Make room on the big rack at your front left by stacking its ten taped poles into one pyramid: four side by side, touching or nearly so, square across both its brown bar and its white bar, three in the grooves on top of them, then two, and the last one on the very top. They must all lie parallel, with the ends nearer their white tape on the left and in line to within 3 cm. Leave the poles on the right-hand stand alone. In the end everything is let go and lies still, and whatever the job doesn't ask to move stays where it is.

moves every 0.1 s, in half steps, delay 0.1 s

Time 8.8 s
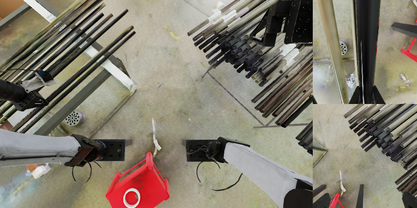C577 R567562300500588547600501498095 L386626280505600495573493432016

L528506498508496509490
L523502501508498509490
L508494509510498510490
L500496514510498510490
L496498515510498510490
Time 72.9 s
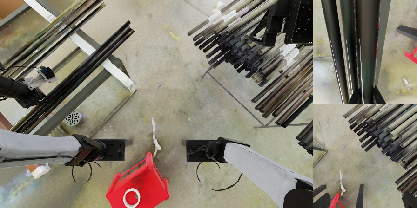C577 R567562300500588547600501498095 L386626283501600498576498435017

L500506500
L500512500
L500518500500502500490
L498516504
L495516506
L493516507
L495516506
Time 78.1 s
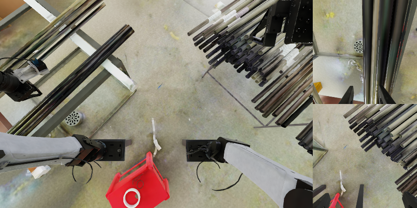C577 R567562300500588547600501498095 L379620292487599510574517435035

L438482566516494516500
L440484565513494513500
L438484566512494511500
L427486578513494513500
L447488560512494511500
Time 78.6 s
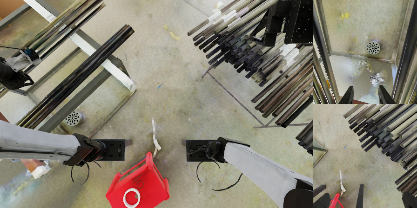C577 R567562300500588547600501498095 L368620304480597516573525436035

L448492559511494509500
L443494563511494509500
L432496575511494509500
L451496555510496508500
L459502547509496506500
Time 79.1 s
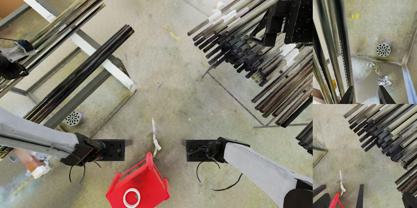C577 R567562300500588547600501498095 L358622315477595519572530437035

L465504541509496506500
L461506546509496506500
L463508542509496506500
L470500535509494506500
L476498528509494506500
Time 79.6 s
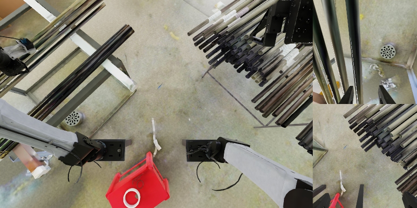C577 R567562300500588547600501498095 L353627320476595519572531438035

L480498523507496507500
L481500522507496507500
L481504522507496507500
L482506520508496504500
L484510518508496504500
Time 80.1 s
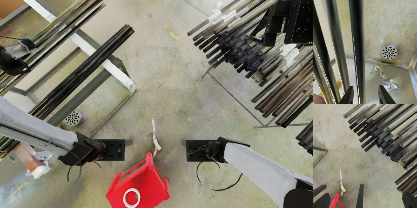C577 R567562300500588547600501498095 L352628322475595520572532438035

L486508515507496503500
L487502513507496503500
L491500511507496503500
L491500511506496501500
L492500510504496502500
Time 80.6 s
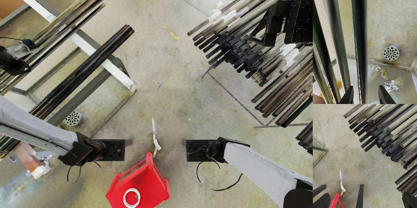C577 R567562300500588547600501498095 L351630323474594521571533438035

L494500509504496502500
L491498508504496502500
L491498508504496502500
L491498508504496502500
L491498508506496501500
L491498508506496501500
L494498509504496502500
L493498507504496502500
L493498507504496502500
L493498507
L495498506
L495498506
L495498506
L495498506
L495498506
L495498506
L496500505
L496500505
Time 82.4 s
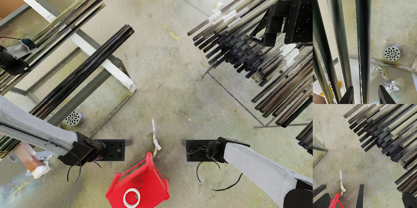C577 R567562300500588547600501498095 L350630323473594522572534439035

L498500504
hold
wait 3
L495516506
L490534510
L486542512
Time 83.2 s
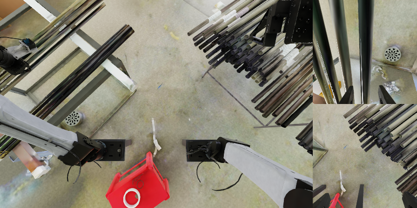C577 R567562300500588547600501498095 L350631324473594522572535440035

L486538512
L486520512
L486504512
L487492509504500502465
L490488507504500502465
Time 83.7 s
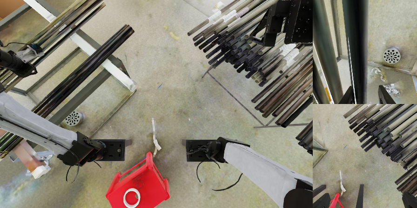C577 R567562300500588547600501498095 L348638326473594522572535440017

L496494501502500499484
L499498498499500498483
L499498498500500500483
L499474498
L497450499
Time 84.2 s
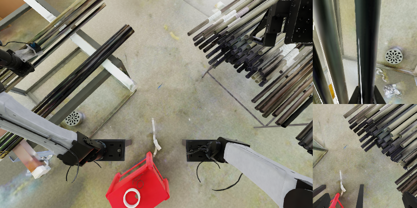C577 R567562300500588547600501498095 L348638326473594522572535440017

L499424498
L496400501
L515390480496500493490
L537384455487502485490
L556402433485502481490
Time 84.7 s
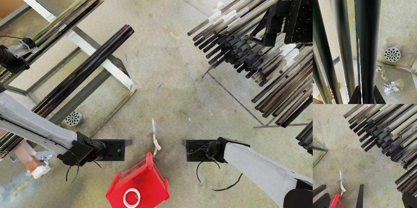C577 R567562300500588547600501498095 L348631325476595519573531439017

L569422420484502480490
L575446415487504480490
L576466412485504478490
L574474413487504480490
L569474417490504482490
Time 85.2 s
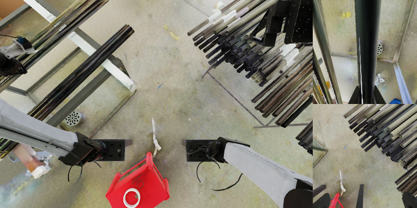C577 R567562300500588547600501498095 L359622313486599509576516437017

L569476420492504484490
L570476421493504486490
L566480426493504486490
L560488435495504486490
L549492445497504488490
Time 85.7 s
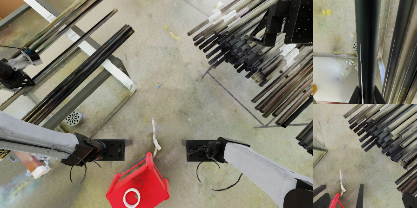C577 R567562300500588547600501498095 L372622298495600500577504436017

L541494453498504489490
L535492462500504493490
L527486472503504493490
L520488479504504495490
L514492485505504497490
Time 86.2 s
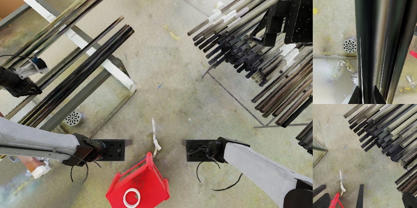C577 R567562300500588547600501498095 L377625292499600497576498436017

L515498487505504497490
L515498487505504497490
L512496489505502497490
L510494490505502497490
L509490492
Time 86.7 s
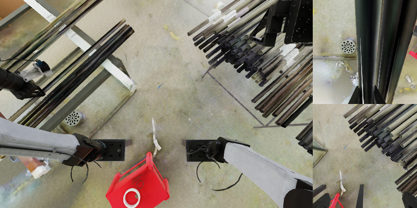C577 R567562300500588547600501498095 L378628291500600496576497435017

L510488490
L510486490
L512484492
L512484492
L512484492
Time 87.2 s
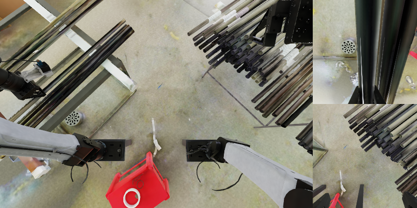C577 R567562300500588547600501498095 L378628291500600496576498435017

L510484490
L512484492
L512484492
L512484492
L512484492
L512484492
L509484492
L509488492
L507496493
L508500494
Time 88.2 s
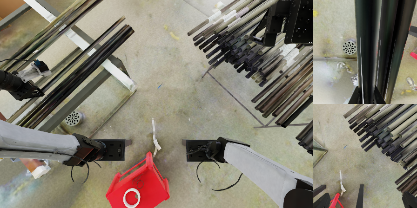C577 R567562300500588547600501498095 L379626290500600499576499435017

L507500496
L507500496
L505500494
L504500495
L505500497
L505500497
L504500495
L504500495
L505500497
L505506497
L507512496
L505516494
L503516498
L498514501
L497514502
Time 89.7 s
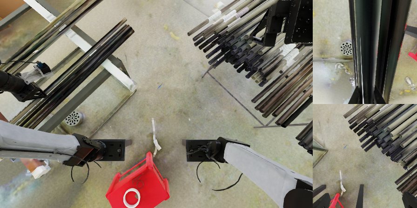C577 R567562300500588547600501498095 L380628289502600498576497435017

L498512501
L500512500
L500510500
L500508500
L500508500
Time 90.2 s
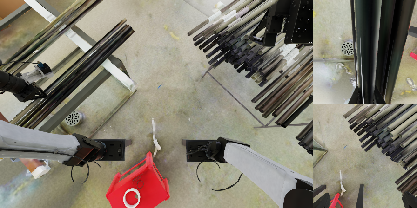C577 R567562300500588547600501498095 L380629289501600499576498435017

L500508500
L500508500
L500508500
L500508500
L500508500
L500508500
L500508500
L502508499
L502506499
L502504499
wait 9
L500500500500502500514
L500500500500502500508
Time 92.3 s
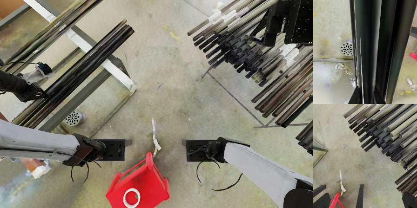C577 R567562300500588547600501498095 L380630289501600498576498435018

L500500500500502500506
hold
hold
hold
hold
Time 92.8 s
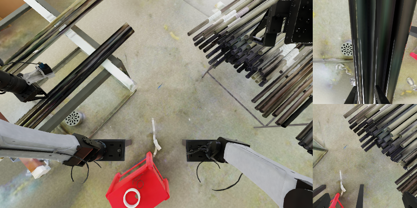C577 R567562300500588547600501498095 L380630289501600498575498434025

L500478500500500500511
L500456500500498500511
L500430500500498500507
L495408503
L491422511513498515500
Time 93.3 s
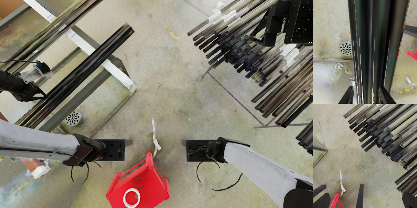C577 R567562300500588547600501498095 L380626289503600497575496434035

L488442515522496526500
L475464534525496529500
L454476560525494529500
L435482578525494529500
L430484589522494526500
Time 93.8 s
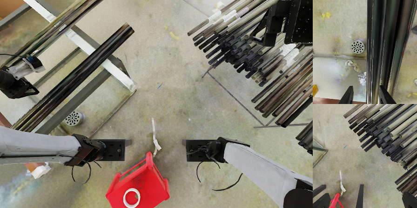C577 R567562300500588547600501498095 L377619293492599507575511435036

L425484592518494524500
L423480593517494522500
L442480568512494518500
L444482564511494517500
L443486565508494516500
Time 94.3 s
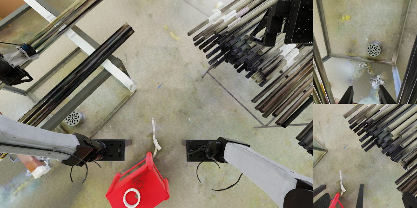C577 R567562300500588547600501498095 L366620308483597516574523437036

L433486579510494515500
L448488562507494514500
L449490561506494513500
L449492564506494513500
L438494576508494512500
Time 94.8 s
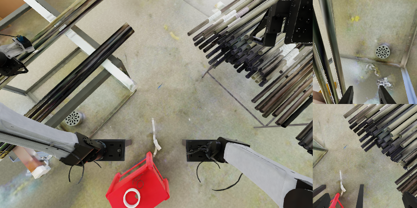C577 R567562300500588547600501498095 L356621320479596520573529438036

L457496554504494509500
L466504542503494508500
L473506535502494506500
L469508540503494508500
L471508539503496508500
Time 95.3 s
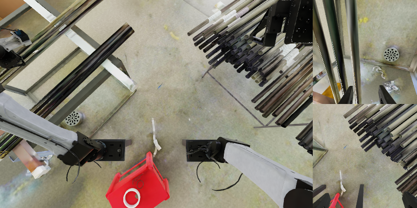C577 R567562300500588547600501498095 L349624328477595521573532439036

L479502529503496508500
L483500521503496508500
L485500517503494508500
L485502517503494508500
L485506520503494508500
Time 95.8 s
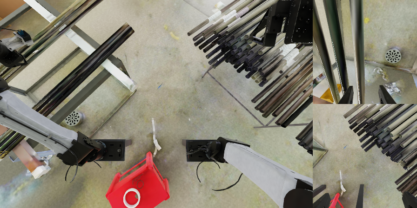C577 R567562300500588547600501498095 L347628330477595521573531439036

L485506520504496509500
L485504520506496508500
L485498520506496508500
L488498515503496508500
L490498514503496508500
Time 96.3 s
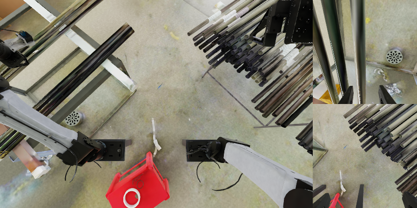C577 R567562300500588547600501498095 L347630331476595521573532439036

L490496514503496508500
L492496513503496508500
L492496510502496506500
L492496510502496506500
L494496509502496506500
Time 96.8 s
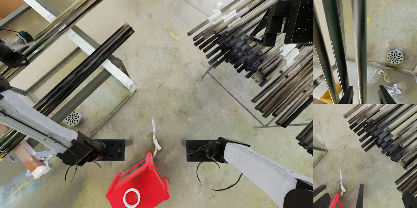C577 R567562300500588547600501498095 L346630332476595522572533439036

L494496509502496506500
L494498509502496506500
L494496509502496506500
L494496509502496506500
L494496509502496506500
L494496509502496506500
L494496509502496506500
L494496509502496506500
L494496509502496506500
L496496508501496504500
L496496505
L497498502
L496498501
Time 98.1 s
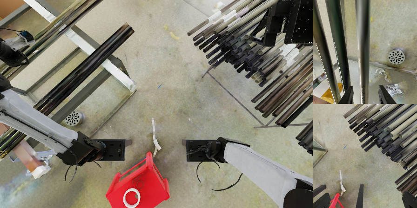C577 R567562300500588547600501498095 L346630333474594522572534440036

L496498501
L497498502
L497498502
L497498502
L497498502
L490514507
L483532511
L481540515
L480536516
L481514515505500504500
L483502511505500504500
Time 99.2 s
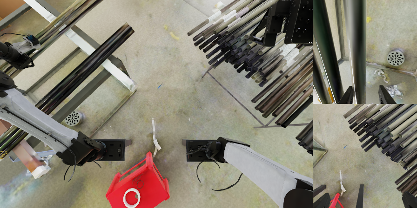C577 R567562300500588547600501498095 L345637334475595520573533440036

L487496509504500502464
L488494508504500502464
L494498502500500500483
L496498501500500500483
L496498501500500500483
L496476501
L496454501
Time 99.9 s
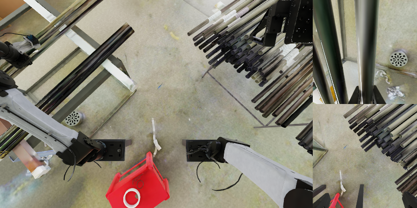C577 R567562300500588547600501498095 L344638335473594522572535440017

L494428502
L492410503
L516408474494500492490
L541416443486500483490
L563434421483500478490
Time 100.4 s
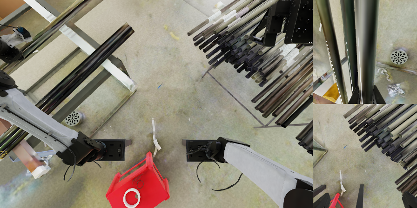C577 R567562300500588547600501498095 L344628335475595520573532440017

L568432418486502483490
L566434416491502487490
L544446441497502492490
L541456446500502493490
L544466444499504491490
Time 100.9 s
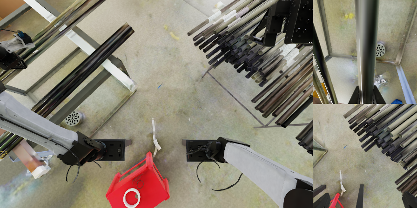C577 R567562300500588547600501498095 L357623320485598509576517437017

L555468431498504489490
L537460451501504494490
L535458452502504496490
L540464449501504494490
L556472433499504491490
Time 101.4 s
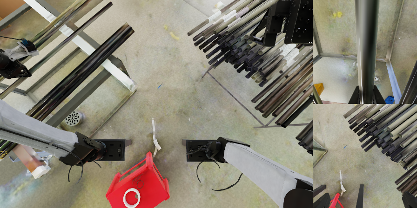C577 R567562300500588547600501498095 L365622310490599504576510436017

L541472450501502494490
L541472450501502494490
L542476448501504494490
L553482435499504491490
L540480451503504493490
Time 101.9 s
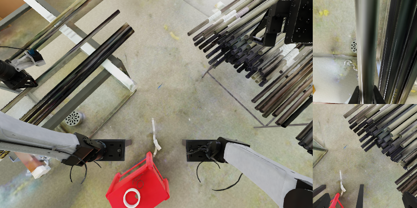C577 R567562300500588547600501498095 L374623298495600499577503436017

L534482460504504495490
L531488464504504495490
L533492463501502494490
L527490469
L520486479
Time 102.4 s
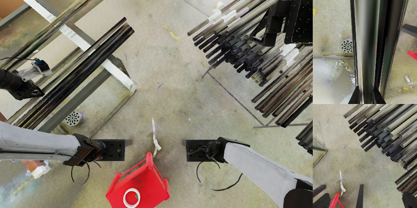C577 R567562300500588547600501498095 L381624289499600497577498436017

L513488484506502498490
L509492489506502498490
L509496492505504497490
L509498492
L508496494504504499490
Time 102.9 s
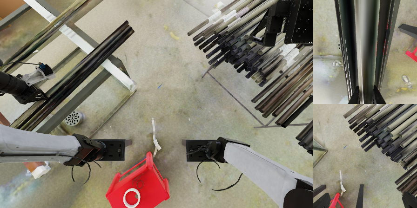C577 R567562300500588547600501498095 L384626286500600496577497436017

L507498493
L505494494
L504488495
L501484494
L501482494
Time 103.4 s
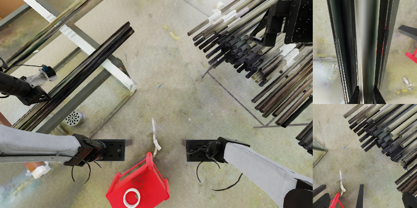C577 R567562300500588547600501498095 L385629286501600497576497435017

L501482494
L503482493
L503482493
L503484493
L503488493
L503490493
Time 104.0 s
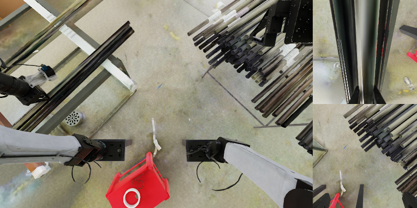C577 R567562300500588547600501498095 L385628286500600498576499435017

L503490493
L503492493
L503492493
L503492493
L503492493
L503492493
L503492493
L502494496
hold
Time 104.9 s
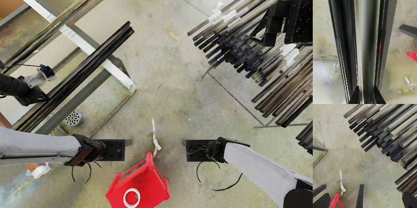C577 R567562300500588547600501498095 L385626285500600498576499435017

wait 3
L498506501
L498512501
L498518501
L499518503
L498518504
L496520505
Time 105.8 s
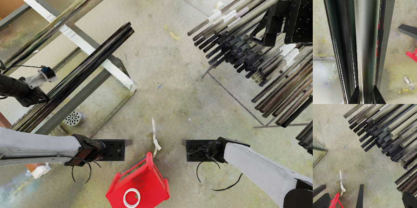C577 R567562300500588547600501498095 L385627284500600498576498434017

L498518504
L499516503
L498514504
L498514504
L498514504
